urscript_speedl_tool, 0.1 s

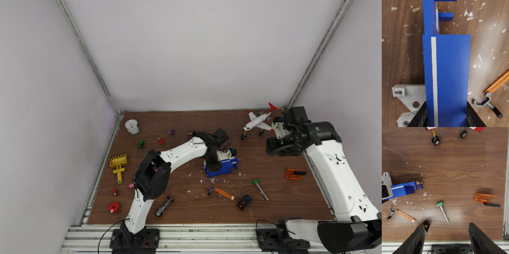R 318 627 383, -1 94 35, 100 1 0, 61. L 90 805 409, 24 97 5, 22 -1 -98, 43. Camera 879, -3 77 64, 100 4 0

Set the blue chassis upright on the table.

speedl(in_tool([-0.008, -0.084, -0.012, 0.32, -0.08, 0.01]), a=5) # right
rq_move(0) # right
speedl(in_tool([-0.011, 0.036, -0.196, 0.15, 0.53, 0.83]), a=5) # left
rq_move(164) # left
